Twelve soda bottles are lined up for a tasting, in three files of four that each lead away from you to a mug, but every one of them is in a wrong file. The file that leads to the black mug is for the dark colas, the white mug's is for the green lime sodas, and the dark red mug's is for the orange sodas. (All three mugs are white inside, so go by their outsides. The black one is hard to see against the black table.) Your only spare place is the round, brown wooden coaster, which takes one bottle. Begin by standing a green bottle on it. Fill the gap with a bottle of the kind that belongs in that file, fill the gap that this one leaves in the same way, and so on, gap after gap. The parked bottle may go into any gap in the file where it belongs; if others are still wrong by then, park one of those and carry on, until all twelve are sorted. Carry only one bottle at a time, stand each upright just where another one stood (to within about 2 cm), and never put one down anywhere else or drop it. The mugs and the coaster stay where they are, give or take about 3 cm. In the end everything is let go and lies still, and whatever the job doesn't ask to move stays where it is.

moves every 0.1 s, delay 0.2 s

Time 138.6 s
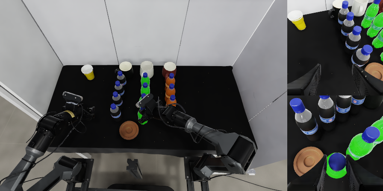C559 R497695349449572547568500573029 L434678345522571567595500469051

R509497493499500498517
R519490485498500497500
R536488482497504496500
R549491483495507495500
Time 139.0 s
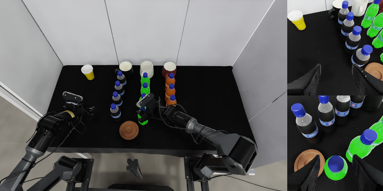C559 R498689349447568550569501572051 L434678345522571567595500469051

R565496489494513494539
R574501492493517494539
R579504494493522494524
R581506495493524495506
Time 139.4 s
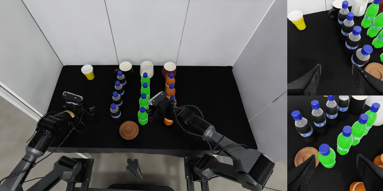C559 R515679347452566558577501563085 L434678345522571567595500469051

R580509497492528496500
R580511499492529496500
R573516499492529496500
R568519499492528497500
